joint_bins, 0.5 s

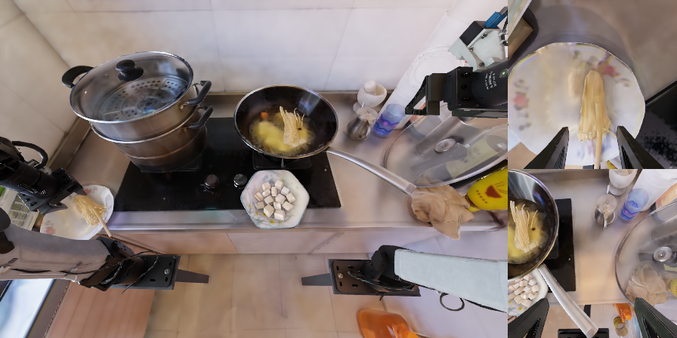R joints -14 77 99 -83 -7 -10, 278 -359 317, 49 0 -87, -3 -100 -1, 92. L joints 50 86 55 -50 -1 -2, 175 526 74, 8 13 -99, 79 -61 -1, 52. Camera -25 -9 569, 53 2 -85, 2 -100 -1

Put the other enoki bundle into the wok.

128 128 128 128 128 128 255 128 128 128 128 127 129 145
